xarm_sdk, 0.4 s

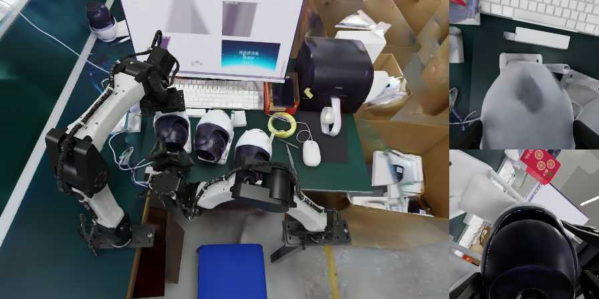R 251 152 139, 99 14 -4, -5 59 81, 93. L 358 162 185, 28 -7 -96, 10 -99 10, 87. Camera -163 -4 887, 47 -2 -88, -2 -100 1
right.set_servo_cartesian([251.4, 151.9, 139.5, 93.0, 36.1, 99.6])
right.set_gripper_position(843)
left.set_servo_cartesian([358.1, 162.1, 185.0, 174.2, -15.8, 7.2])
left.set_gripper_position(784)

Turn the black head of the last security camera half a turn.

right.set_servo_cartesian([251.8, 147.9, 140.5, 92.8, 35.6, 98.0])
right.set_gripper_position(850)
left.set_servo_cartesian([358.2, 161.9, 175.0, 175.1, -14.4, 7.0])
left.set_gripper_position(772)
